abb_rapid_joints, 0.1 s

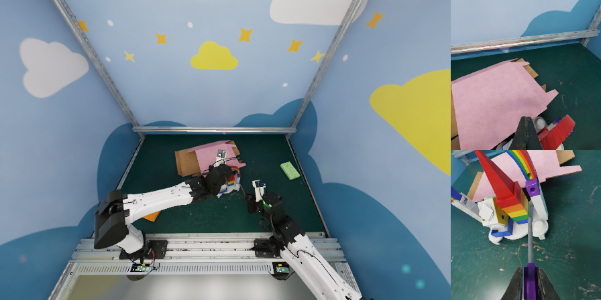R joints 27 30 14 -17 -7 20, 212 -179 107, 70 47 -54, 33 -88 -34, 14. L joints -61 100 74 -6 -41 -24, 333 -61 220, 89 -24 -40, -24 -97 4, 0. Camera -52 -56 800, 63 -2 -78, -1 -100 2
T_ROB_R: MoveAbsJ [27.2,30.4,14.4,-17.1,-6.6,20.1], vmax, fine, tool0;
T_ROB_R: g_MoveTo 14.1;
T_ROB_L: MoveAbsJ [-61.3,99.6,74.5,-6.5,-40.9,-24.4], vmax, fine, tool0;
T_ROB_L: g_MoveTo 0.0;

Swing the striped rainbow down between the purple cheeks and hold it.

T_ROB_R: MoveAbsJ [27.0,29.8,14.8,-14.2,-4.8,20.0], vmax, fine, tool0;
T_ROB_R: g_MoveTo 0.0;
T_ROB_L: MoveAbsJ [-62.1,102.5,74.8,-5.8,-41.3,-23.3], vmax, fine, tool0;
